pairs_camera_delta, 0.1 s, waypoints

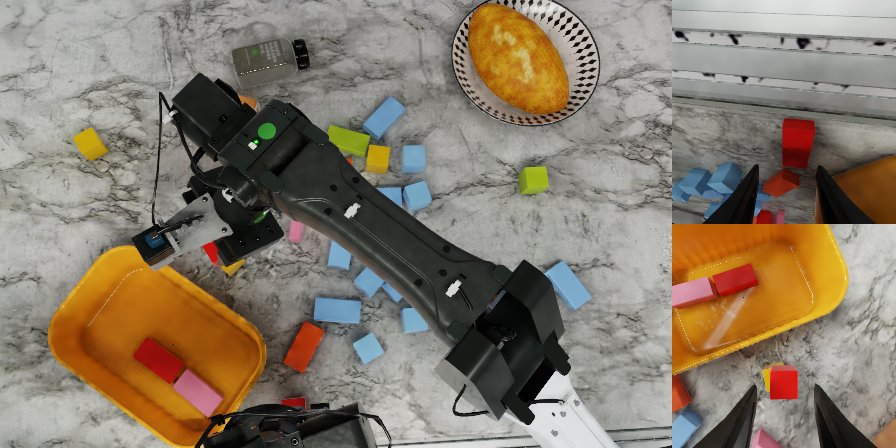R -146 21 677, -46 44 77, -55 -82 15, 48. L -46 237 664, 10 11 99, -99 12 9, 50. Camera 749, 0 -25 -97

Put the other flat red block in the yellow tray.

R: position x=+0 y=-1 z=+8 rotation rx=+1.3 ry=+1.1 rz=+0.2 grip=-1 | L: position x=+2 y=-1 z=+4 rotation rx=+1.1 ry=-0.4 rz=+0.3 grip=+1
